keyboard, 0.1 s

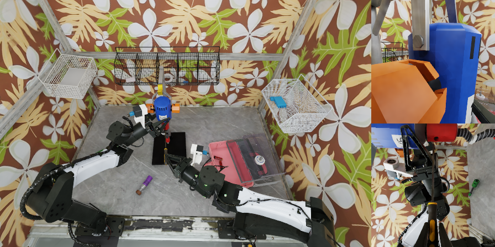R -64 566 307, -77 -2 63, 0 100 3, 12. L -87 519 478, 83 -29 47, 50 1 -87, 62. Camera 871, 0 77 64, 100 0 0

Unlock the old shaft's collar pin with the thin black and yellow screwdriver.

R> r1 s2 x12 L> x12
